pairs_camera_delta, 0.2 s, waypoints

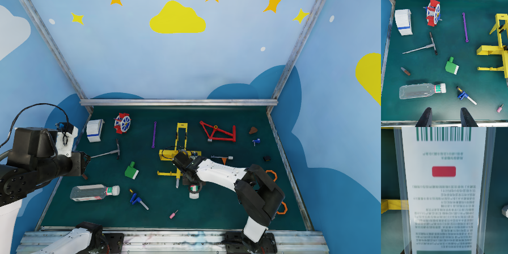R 18 251 872, 2 40 92, 100 2 -2, 49. L -344 101 581, 2 0 100, 100 -2 -2, 31. Camera 871, 0 -63 -78

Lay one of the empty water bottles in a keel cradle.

R: position x=+0 y=-11 z=+6 rotation rx=+0.6 ry=-0.5 rz=+0.2 grip=-1 | L: position x=+0 y=+0 z=+0 rotation rx=-0.1 ry=-0.1 rz=+0.0 grip=-1
